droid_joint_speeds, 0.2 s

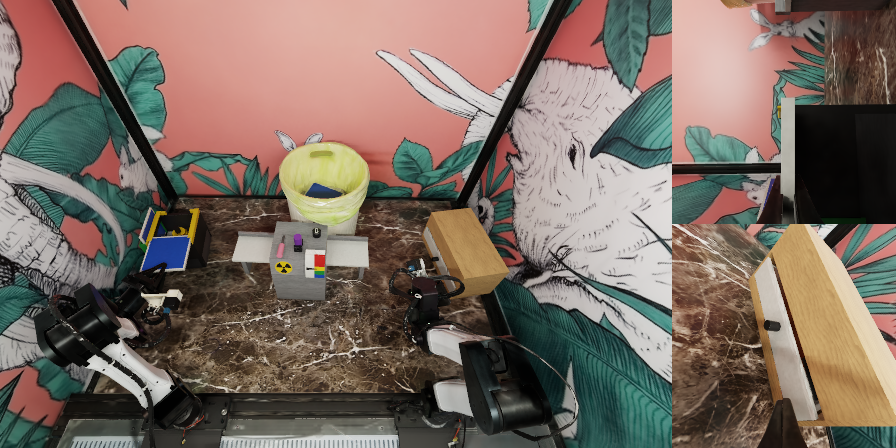R joints 9 76 15 33 35 -28, 323 -355 94, 79 -47 -38, -13 -74 66, 0. L joints 47 108 26 82 71 91, 338 433 140, 91 -41 1, 1 2 -100, 7. Camera -122 -35 904, 63 -3 -77, -1 -100 3

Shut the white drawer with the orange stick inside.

[0.00, 0.00, 0.00, 0.00, 0.01, 0.00, 1.00, -0.02, 0.02, 0.04, -0.03, -0.03, 0.00, 1.00]
